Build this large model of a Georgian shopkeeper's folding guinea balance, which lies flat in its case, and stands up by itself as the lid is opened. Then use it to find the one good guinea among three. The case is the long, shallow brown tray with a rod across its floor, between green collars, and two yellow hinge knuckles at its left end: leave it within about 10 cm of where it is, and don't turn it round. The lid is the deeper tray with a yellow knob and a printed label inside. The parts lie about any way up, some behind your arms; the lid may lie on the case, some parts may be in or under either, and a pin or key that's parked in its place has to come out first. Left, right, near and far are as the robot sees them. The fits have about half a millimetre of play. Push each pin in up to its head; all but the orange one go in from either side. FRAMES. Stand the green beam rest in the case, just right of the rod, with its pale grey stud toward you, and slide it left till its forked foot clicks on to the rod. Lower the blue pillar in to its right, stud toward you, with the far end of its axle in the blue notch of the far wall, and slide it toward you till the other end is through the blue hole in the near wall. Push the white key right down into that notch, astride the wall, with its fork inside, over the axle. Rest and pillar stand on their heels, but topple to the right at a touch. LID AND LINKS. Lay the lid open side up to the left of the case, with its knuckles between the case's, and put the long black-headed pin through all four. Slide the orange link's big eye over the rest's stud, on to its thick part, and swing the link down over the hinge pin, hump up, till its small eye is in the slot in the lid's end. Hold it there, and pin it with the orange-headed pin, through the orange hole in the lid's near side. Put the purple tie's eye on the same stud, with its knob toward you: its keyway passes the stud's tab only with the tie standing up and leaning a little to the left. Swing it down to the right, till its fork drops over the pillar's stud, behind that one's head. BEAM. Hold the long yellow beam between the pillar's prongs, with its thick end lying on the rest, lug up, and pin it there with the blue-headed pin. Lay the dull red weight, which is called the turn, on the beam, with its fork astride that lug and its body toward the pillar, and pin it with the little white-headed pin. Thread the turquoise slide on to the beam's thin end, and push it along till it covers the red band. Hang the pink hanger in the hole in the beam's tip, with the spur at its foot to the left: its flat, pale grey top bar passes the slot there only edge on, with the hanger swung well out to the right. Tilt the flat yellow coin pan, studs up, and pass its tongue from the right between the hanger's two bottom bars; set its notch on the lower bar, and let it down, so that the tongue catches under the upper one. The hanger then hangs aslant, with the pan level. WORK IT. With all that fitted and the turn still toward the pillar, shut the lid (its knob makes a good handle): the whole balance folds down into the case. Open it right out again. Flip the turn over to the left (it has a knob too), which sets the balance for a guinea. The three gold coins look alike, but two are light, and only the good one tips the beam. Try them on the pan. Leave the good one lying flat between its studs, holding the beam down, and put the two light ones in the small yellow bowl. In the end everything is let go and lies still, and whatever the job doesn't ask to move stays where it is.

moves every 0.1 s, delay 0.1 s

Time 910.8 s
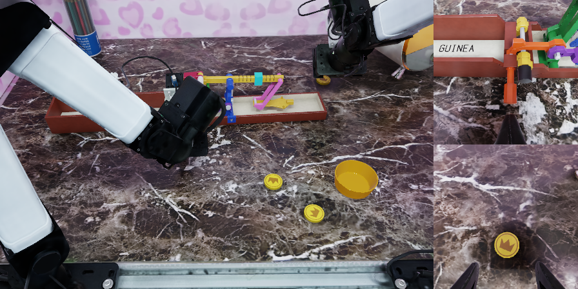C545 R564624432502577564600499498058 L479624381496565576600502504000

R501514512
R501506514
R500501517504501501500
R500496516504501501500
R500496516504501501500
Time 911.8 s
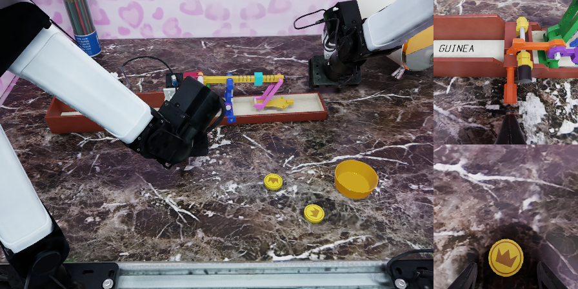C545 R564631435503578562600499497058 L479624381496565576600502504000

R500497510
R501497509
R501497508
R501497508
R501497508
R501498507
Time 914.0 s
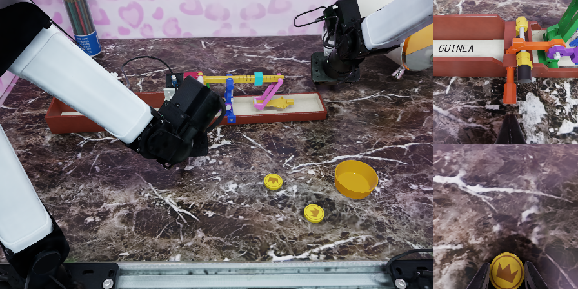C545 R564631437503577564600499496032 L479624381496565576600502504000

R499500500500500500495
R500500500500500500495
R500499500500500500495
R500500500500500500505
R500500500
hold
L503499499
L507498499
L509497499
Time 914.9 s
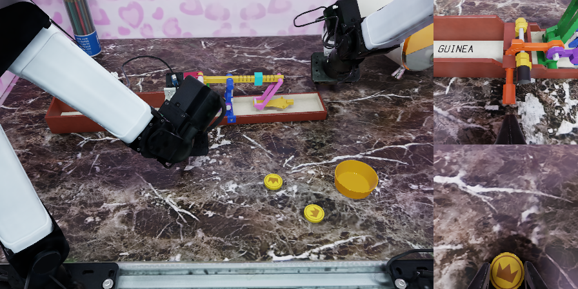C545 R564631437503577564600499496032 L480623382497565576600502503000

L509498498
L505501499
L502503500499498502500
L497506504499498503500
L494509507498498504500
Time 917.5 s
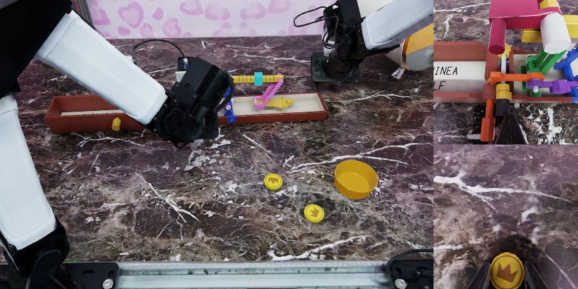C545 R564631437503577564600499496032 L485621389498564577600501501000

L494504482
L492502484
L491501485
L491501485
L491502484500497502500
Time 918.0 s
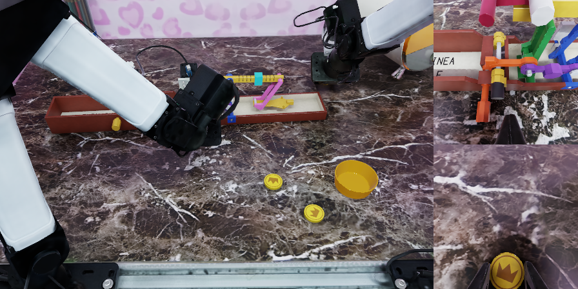C545 R564631437503577564600499496032 L486622385499565576600501501000

L491501487500498502500
L491501490
L491501492500497502500
L491501493500497502500
L491502493500498502500
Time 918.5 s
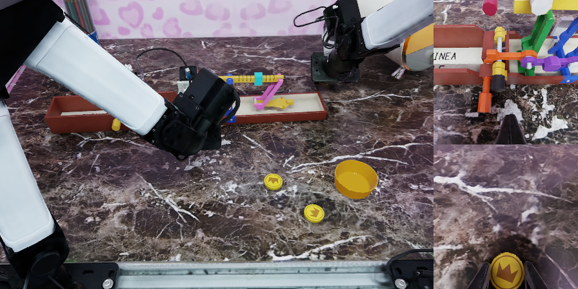C545 R564631437503577564600499496032 L486622383499565576600500501000

L492501494
L493501495
L496500497
L498501498
L498501499
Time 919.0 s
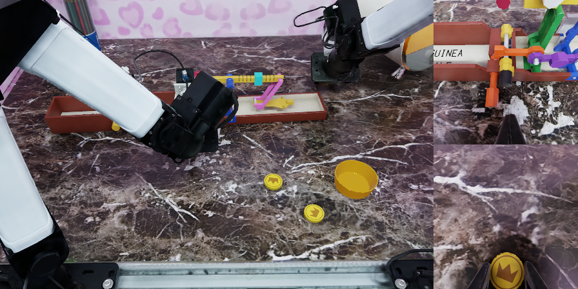C545 R564631437503577564600499496032 L484622382497564576600502503000

hold
hold
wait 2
R498486498 L501497492
R497472497 L501494484499500500500
R498458493501496500500 L491484481496500500508
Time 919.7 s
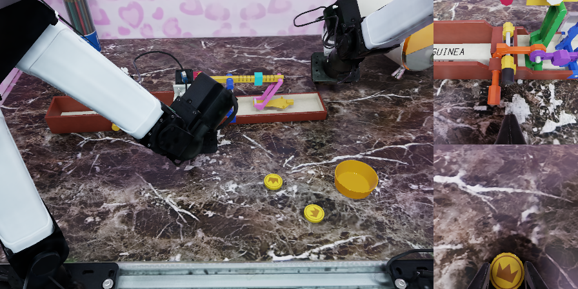C545 R564631437504578562600499496032 L484621380497564576600502502000

R498446490502494500500 L480478483492499500508
R495454488502487500500 L467477486488499501516
R491472486501481500500 L461482488484500502512
R492491487499483499500 L472494490485502503507
R493503484497481499500 L476493490484505503510
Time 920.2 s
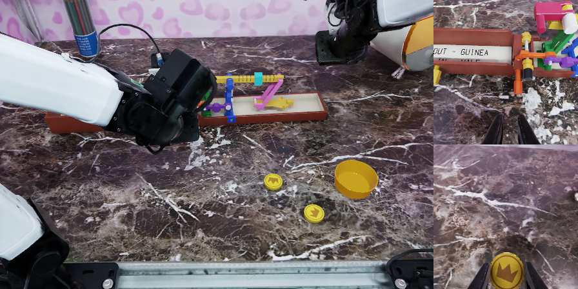C545 R562616436495576565600500508032 L473610376495570571600500506017

R492504481498480498500 L477490490483506502510
R493500483499482499500 L480488493486505500506
R491496483500480499500 L479483492486506499511
R489493484501478500500 L477484490484507500511
R492494486501482500500 L482488491486506500506
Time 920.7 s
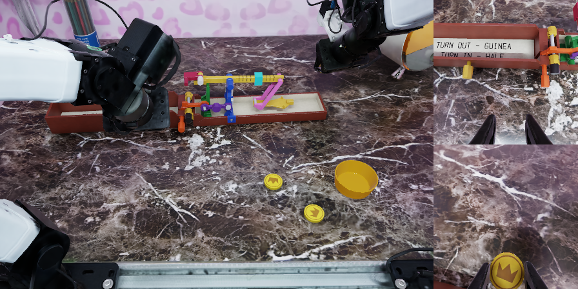C545 R559618431483577561596499529032 L462605374495580560600502506037

R492496485500482500500 L482485491486507499500
R492497484500482500500 L479485489484508499500
R491497482500481500500 L472480490484507499500
R491497481500481500500 L472476489484508498500
R491496482500481500500 L473478486482509498500
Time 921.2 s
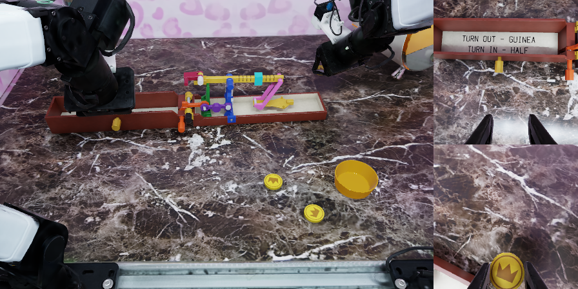C545 R557618429471578556589499546032 L449597373495588547600503505037

R491497482500480500500 L471479485481509498500
R493497484500484501500 L483487487484509498500
R492497484500484501500 L483489487483509497500
R492496484500484501500 L480487486482509496500
R491497482500482501500 L471480489482507496500
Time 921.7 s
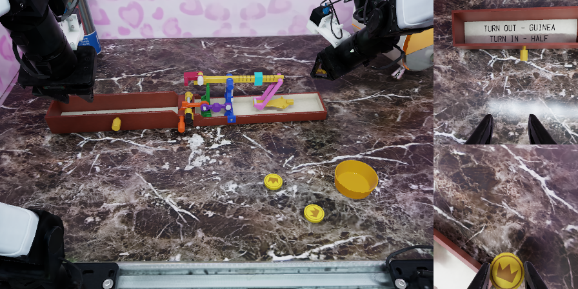C545 R555618425462578550579499561032 L436590370496595531600504503037

R493496485500486501500 L481484491486507496500
R491495484500482501500 L496493491490508496500
R489495482500479501500 L506500492493507496500
R487494480500474501500 L507501495496505496500
R486496479499473502500 L506500500498503496500
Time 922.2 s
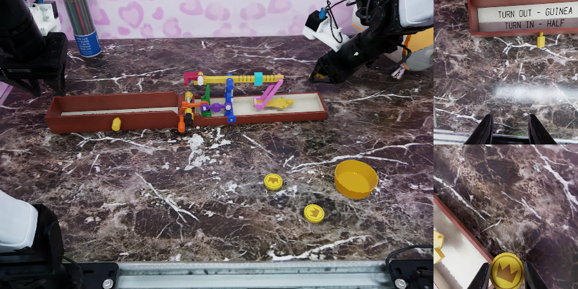C545 R552618421453578542566499576032 L430586368496598521600504499037

R486499477498471502500 L506499502499503496500
R486504474497471502500 L506499502499502496500
R486509471495470501500 L505499502499502496500
R485510469495471501500 L503499502
R487507474495478502500 L501499502
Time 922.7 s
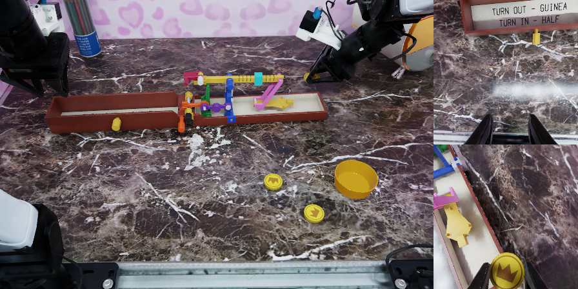C545 R548616417443578527539497592032 L431585368500598520600501496037

R489506474495479502500
R490505475495481502500
R490505477495481502500
R489506476494481503500
R489505475494482503500
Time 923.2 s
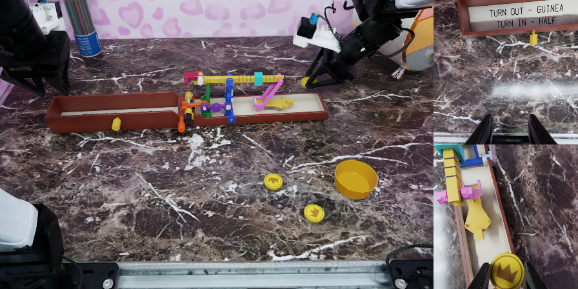C545 R546616414440578516519495598032 L432585368501598520600500496037

R488506474494482503500
R489505474494484503500
R490504479494488503500
R492504482493492503500
R493503484493495503500
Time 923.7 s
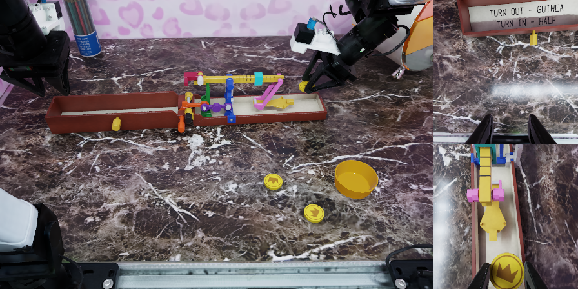C545 R544617411439579507505496600032 L431585369501598520600500496037

R493503485494496503500
R493503485494496503500
R494504487494497503500
R496504491495498502500
R499502495497500501500
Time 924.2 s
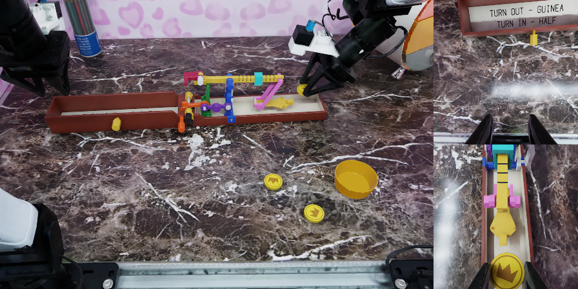C545 R543618408437577501501501600032 L431585369501598520600500496037

hold
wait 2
R493501500
R486503500501501501500
R480505501501501502500
R478506502501501503500
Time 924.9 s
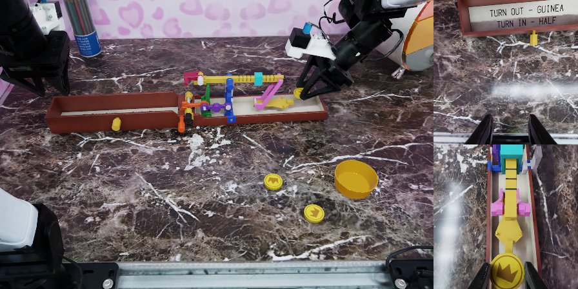C545 R539618406436577499500502600032 L431585369501598520600500496037

R485504504501502502500
R489505505500503502500
R491507503500503501500
R490508503
R489509502
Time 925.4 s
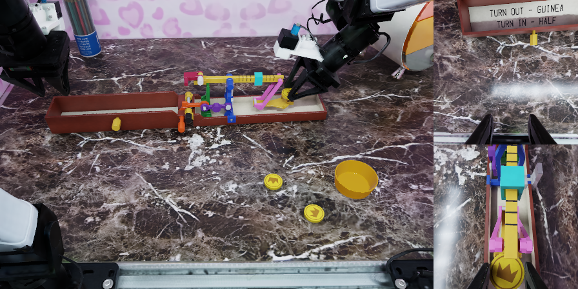C545 R534619407434575500500500600032 L431585369501598520600500496037

R492507503
R494507503
R494508503
R495508502
R494508502
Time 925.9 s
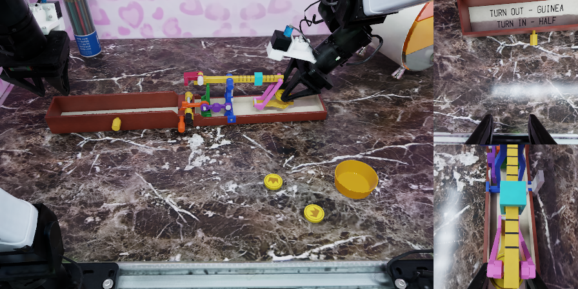C545 R530619407434575500500500600032 L431585369501598520600500496037

R493509502
R495508502
R497508503
R500507503
R501507503
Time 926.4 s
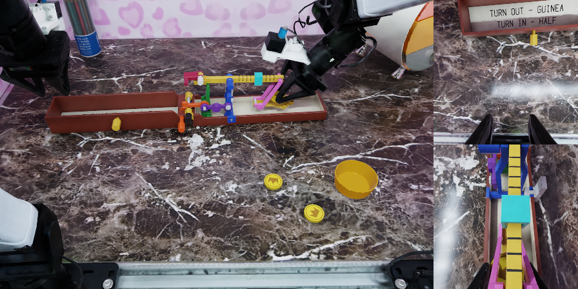C545 R528620407433575500500500600032 L431585369501598520600500496037

R501507503
R501507503
R502506502
R501504501
R502502501
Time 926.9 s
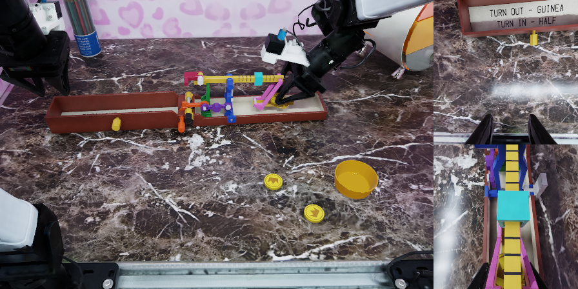C545 R528621407434575500501502600032 L431585369501598520600500496037

R502501502
hold
hold
hold
hold
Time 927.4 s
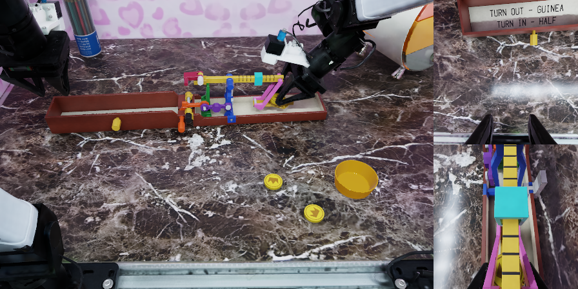C545 R528621407434575500502501600032 L431585369501598520600500496037

hold
R500499501
R500499502501500500500
R500499503
R500499503
R500499502
R499499502
R499499502
R499499502
R500499502
R499499501
R499498501
R500498502
R500498501
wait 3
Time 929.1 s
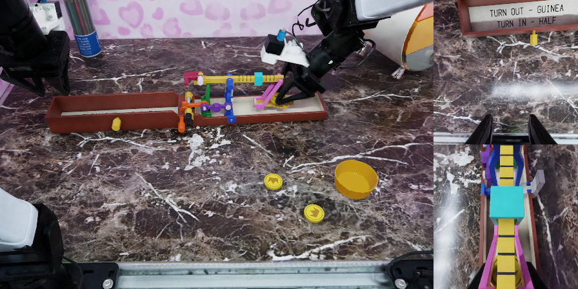C545 R528621408434575501502500600033 L431585369501598520600500496037

R500501500
R499502499
R499503499
R499504499
R499505498
R499507497498500500500
R499508497
R499509496
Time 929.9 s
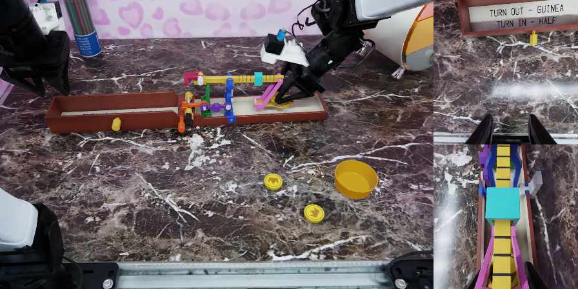C545 R528622408434575501502500600033 L431585369501598520600500496037

R499507496
R499504496
R499504496498500501514
R499504496498500501512
R499504496498500500508
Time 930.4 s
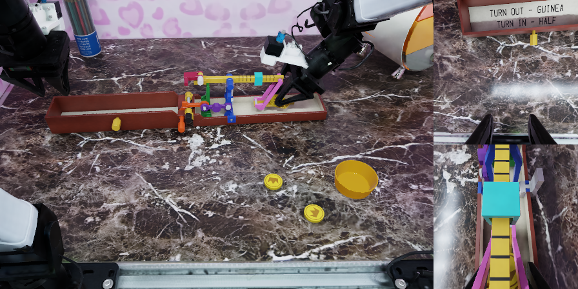C545 R528623409434575502502500600044 L431585369501598520600500496037

R500504495
R500503496
R499502497
hold
hold
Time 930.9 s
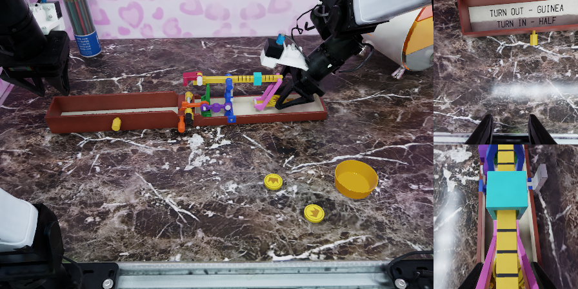C545 R528624408434576501502501600044 L431585369501598520600500496037

hold
hold
hold
hold
hold
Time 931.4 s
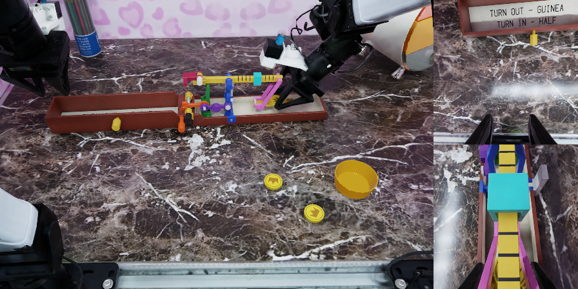C545 R528624408434576501502501600044 L431585369501598520600500496037

hold
hold
hold
hold
hold
hold
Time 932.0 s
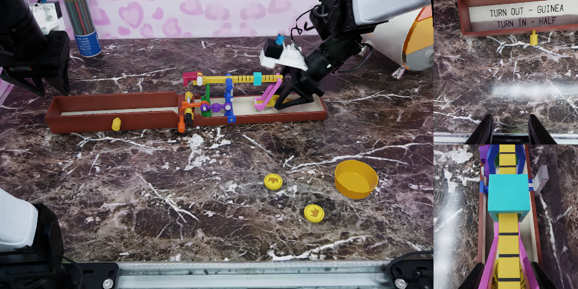C545 R528624408434575500502501600044 L431585369501598520600500496037

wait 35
R500499501
R500499501
hold
R500499502500500500495
R499499502500500500495
R500500501500500500494
R500500500500500500494
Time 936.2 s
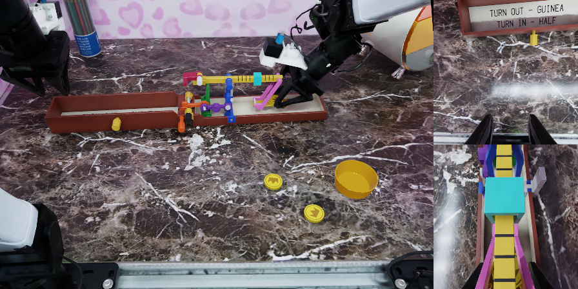C545 R528623408434575501502500600039 L431585369501598520600500496037

R500501499500500500494
R500501499500500500494
R500501499500500500494
R500501499500500500494
R500501499500500500495
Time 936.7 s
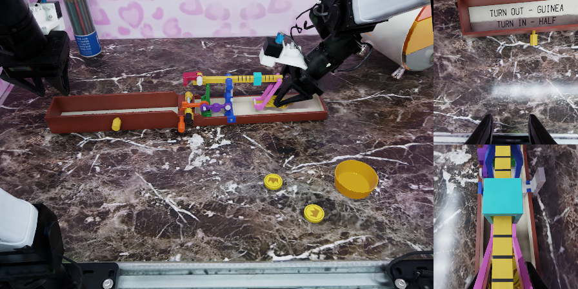C545 R528623408434575501502500600032 L431585369501598520600500496037

R500501499500500500495
R500501499500500500507
hold
hold
R500501498
hold
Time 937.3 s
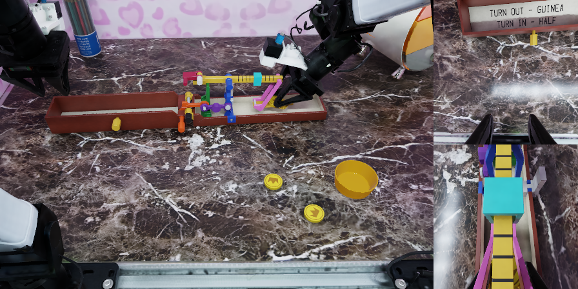C545 R528624408434575501502501600032 L431585369501598520600500496037

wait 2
R501497500
R502496501
R502495502
R503494502
R503492502
R503491502
R503490503
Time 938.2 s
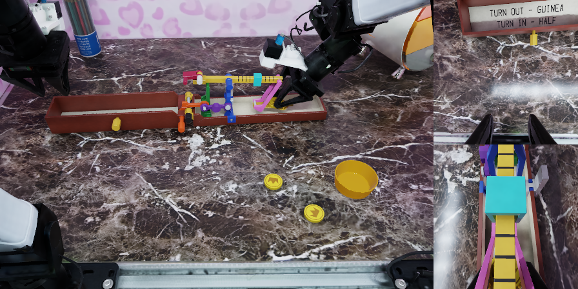C545 R528624407434575500502502600032 L431585369501598520600500496037

R503489504
R502489504
R502489505
R502489505
R502489506
R502489506
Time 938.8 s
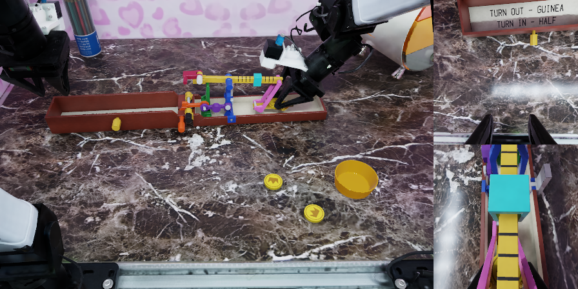C545 R528624407435576499502503600032 L431585369501598520600500496037

R501490505
R501492502
R501494501
R501494502
R501494502
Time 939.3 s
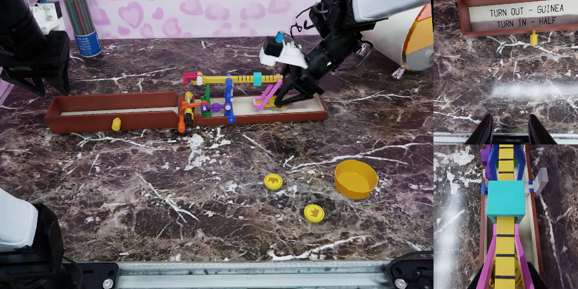C545 R528623407435576499502503600032 L431585369501598520600500496037

R500495502
R500496502
R499498501
hold
hold
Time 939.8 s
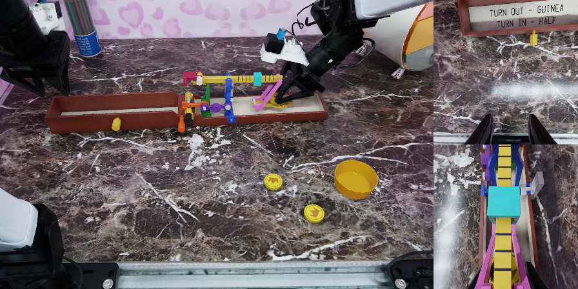C545 R528621408434575500502501600032 L431585369501598520600500496037

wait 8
R502500500
R504499500
R507497500
R510496500
R513495500
R514494499
R517492498
R520491497
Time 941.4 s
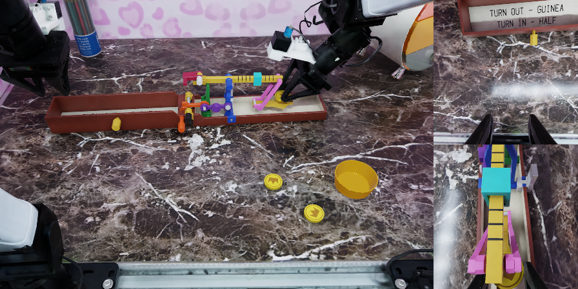C545 R533620409434575501502500600032 L431585369501598520600500496037

R524490497
R527489497
R525486487496504497500
R521484476494508493500
R515484465492513490500
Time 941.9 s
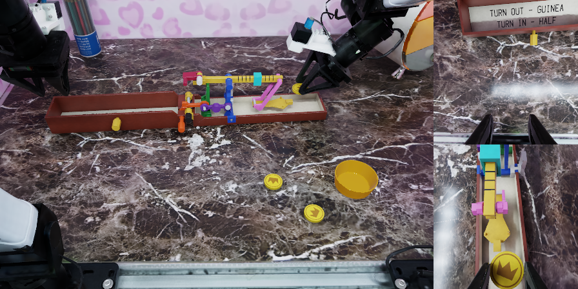C545 R543615409434575505506499600032 L431585369501598520600500496037

R512490459489516487500
R512499459487520485500
R513506461487521483500
R515510462487523483500
R517510465488524482500
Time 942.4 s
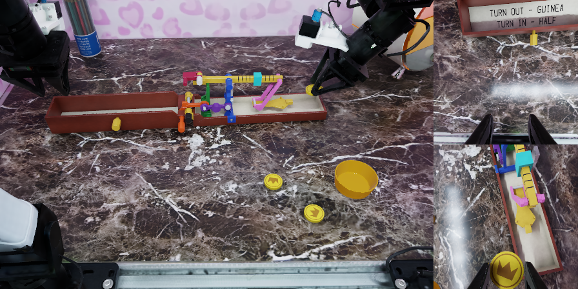C545 R545608395446583509525506597032 L431585369501598520600500496037

R518510466489525482500
R518510466489525482500
R519512465488525482500
R520513464488525482500
R521515463488525481500
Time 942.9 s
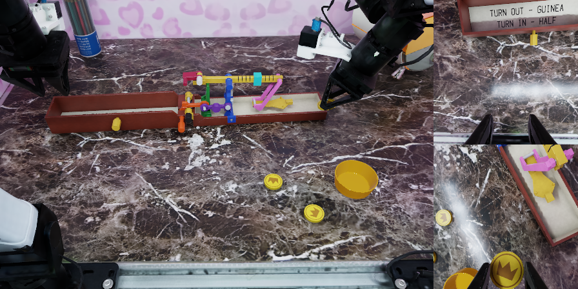C545 R549607382462592512549509586032 L431585369501598520600500496037

R522516461488525481500
R522516461488525481500
R523517462489525481500
R523517463489524481500
R522517467490522482500
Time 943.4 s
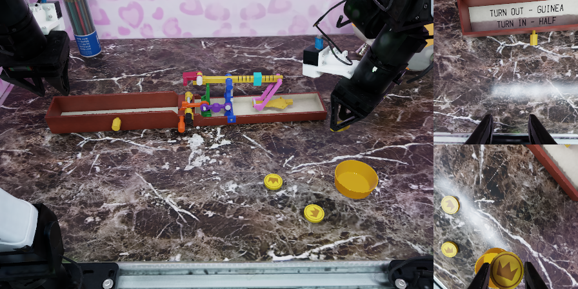C545 R552609368480598508570509570032 L431585369501598520600500496037

R521516472492520484500
R519516476493517485500
R518515480495514487500
R516513483496511488500
R515513485496509489500
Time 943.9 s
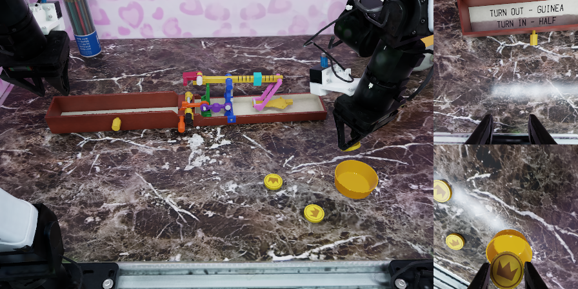C545 R555612361491600503582506557032 L431585369501598520600500496037

R514512486496508490500
R514512486496508490500
R514512486496507490500
R514511487497506490500
R513509490498504491500
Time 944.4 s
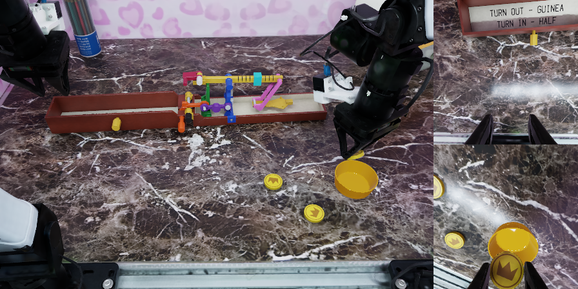C545 R556614358495600501586504551032 L431585369501598520600500496037

R513508492498503492500
R512507494498502493500
R512507494498502493500
R511507494498501493500
R510506494499501494500
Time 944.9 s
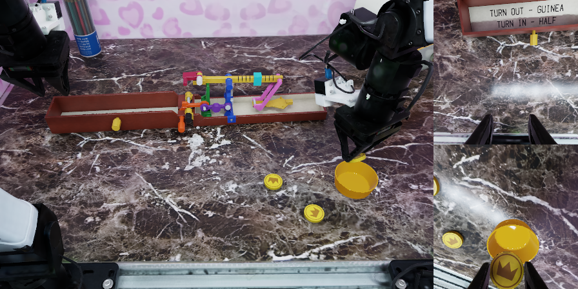C545 R557615356498600500587502549032 L431585369501598520600500496037

R507504496499500496500
R504502498
hold
hold
hold
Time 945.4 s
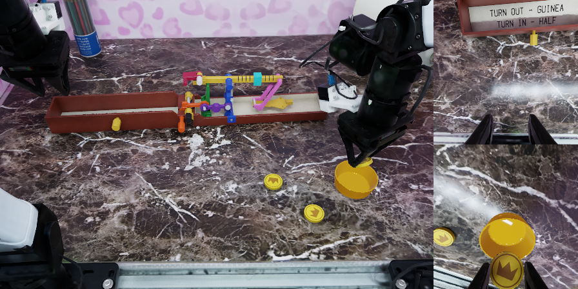C545 R559616355502600499587499549032 L431585369501598520600500496037

R500509501499500500500
R501517501498501499500
R501517501
R500518503
R499516506
R499514506
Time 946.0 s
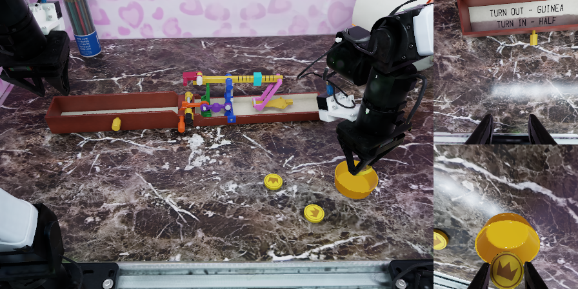C545 R560621354503600496587499549032 L431585369501598520600500496037

R499514506
R498513506
R498513505
R499510505
R498509505
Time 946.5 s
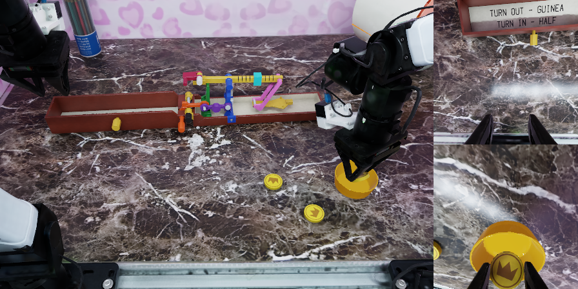C545 R560625354503600496587499549032 L431585369501598520600500496037

R498510505
R499512504
R500511503
R499508504
R499505504
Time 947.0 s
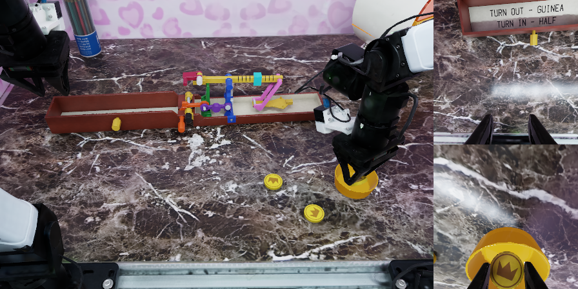C545 R560627354503600497587499549032 L431585369501598520600500496037

R499504504501500501514
R499504503500500501508
R500503503
R500503502
R500502501
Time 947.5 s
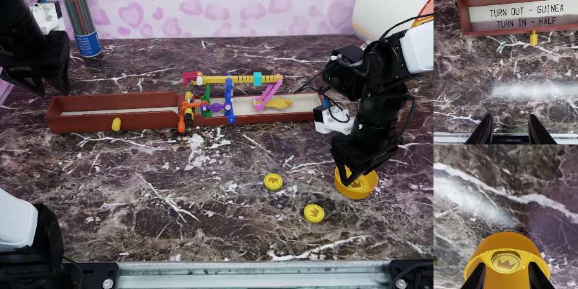C545 R560628355503600497588499548041 L431585369501598520600500496037

hold
hold
hold
hold
hold
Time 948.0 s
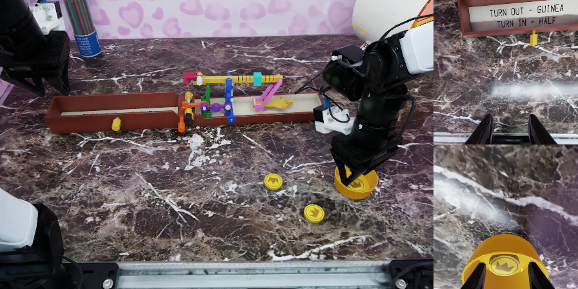C545 R560628356503600498588499548041 L431585369501598520600500496037

hold
R499488500
R499476500
R494466500502498502500
R489460501505496504500
R483470499508493507504
